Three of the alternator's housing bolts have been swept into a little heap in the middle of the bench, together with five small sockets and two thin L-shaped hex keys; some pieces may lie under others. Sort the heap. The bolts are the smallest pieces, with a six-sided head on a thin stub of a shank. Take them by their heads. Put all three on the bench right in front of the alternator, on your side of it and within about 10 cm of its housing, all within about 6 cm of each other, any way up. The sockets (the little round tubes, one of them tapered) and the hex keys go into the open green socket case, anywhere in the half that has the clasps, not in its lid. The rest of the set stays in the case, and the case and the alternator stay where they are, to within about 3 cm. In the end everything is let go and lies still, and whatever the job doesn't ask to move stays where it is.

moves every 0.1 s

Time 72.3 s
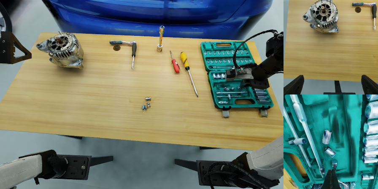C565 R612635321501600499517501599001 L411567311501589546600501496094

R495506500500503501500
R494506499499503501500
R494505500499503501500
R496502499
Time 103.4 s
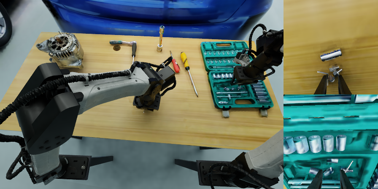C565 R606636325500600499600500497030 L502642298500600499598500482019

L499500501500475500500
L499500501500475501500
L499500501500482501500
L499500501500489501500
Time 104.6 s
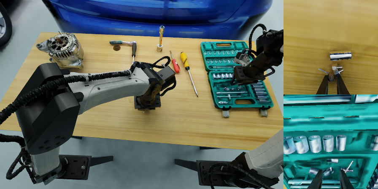C565 R606636325500600499600500497030 L502642298500600499600500506014

L499500501500500501495
L499499501500500500495
L499499501500500500495
L499499501500500500495
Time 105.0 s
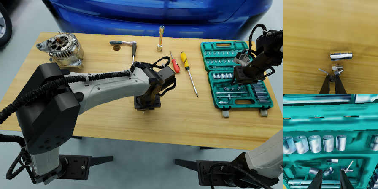C565 R606636325500600499600500497030 L502642298500600499600500506009

L499499501500500500495
L499499501500500500495
L499499501500500500507
hold
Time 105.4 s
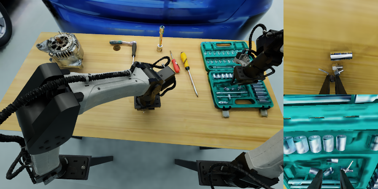C565 R606636325500600499600500497030 L502642298500600499600500506009

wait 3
L499484500
L499469500
L498456500
L489449504501506500500
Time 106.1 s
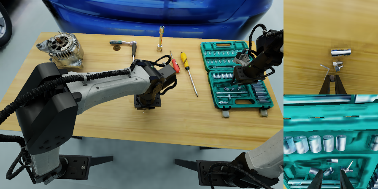C565 R606636325500600499600500497030 L502639298499600498600501506009

L477447506501512500500
R498485500 L467454508501516501500
R496470500 L463463511501517501500
R494459499 L464473508501517502500
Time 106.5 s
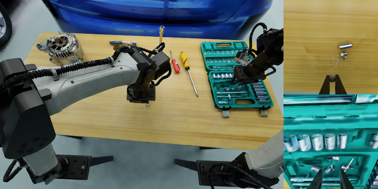C565 R606634325500600499600500497030 L495629302500600499600500494009

R484457498500494500500 L458481506500519503500
R473462494499487501500 L454483507501522504500
R462474489497481501500 L450484511502523503500
R457482488496477501500 L449484513503525503500
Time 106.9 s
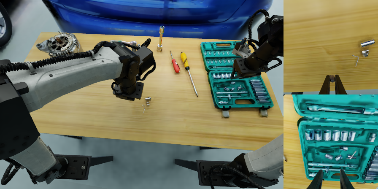C565 R597623326501600503600499509030 L482628304497600497597502478009

R457490487496475501500 L450485514503526503500
R457497483495475501500 L452486515504526502500
R458501482494475501500 L453488516505526502500
R458502483494475501500 L454488516505527501500
